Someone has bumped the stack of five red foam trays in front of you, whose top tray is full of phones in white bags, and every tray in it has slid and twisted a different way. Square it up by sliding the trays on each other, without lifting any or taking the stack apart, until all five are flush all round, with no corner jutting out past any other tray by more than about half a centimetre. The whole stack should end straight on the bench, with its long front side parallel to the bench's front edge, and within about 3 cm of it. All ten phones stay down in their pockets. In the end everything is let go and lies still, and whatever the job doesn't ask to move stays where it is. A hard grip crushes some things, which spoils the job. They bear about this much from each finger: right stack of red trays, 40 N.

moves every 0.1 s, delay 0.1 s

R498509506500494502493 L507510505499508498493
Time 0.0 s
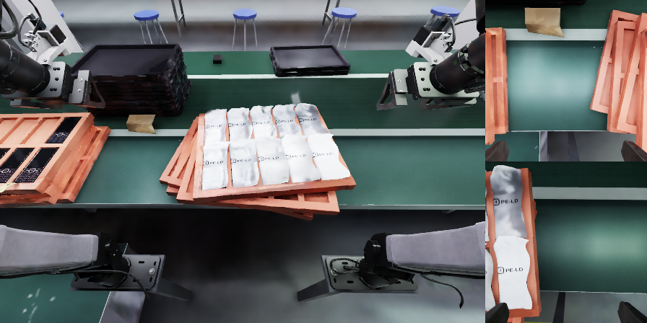C552 R585569340497589545600503501092 L411566343503588548600498498092

R497517513499488504493 L514519509498516496493
R494525518500482507487 L521527513498523494487
R493526523502480509491 L525528518500528492490
R492525523504478510487 L527526518504530491486
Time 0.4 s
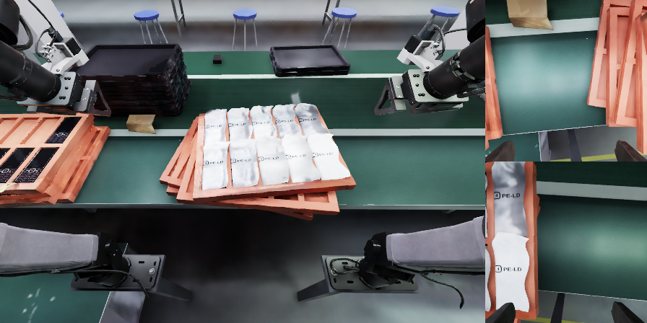C552 R585576343488591541599508511077 L415574344512590542598494484077

R491521523507477510491 L528524518506531490491
R491521522509476511487 L529522516508531489487
R490521520510476511491 L529520516509531488491
R490520519512477512487 L529520513510530487487
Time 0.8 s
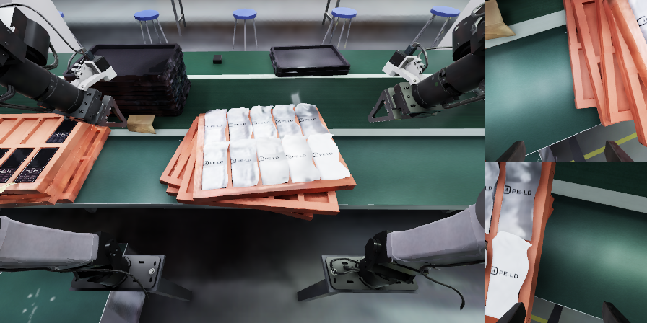C552 R584584348473588540594516529061 L422583347531588536590486458061

R490518518514478512491 L529519512512530486491
R491517517516479512487 L529517509513529485487
R492516516517479513491 L529516508514528484491
R492515515518480513487 L529514506516527483486
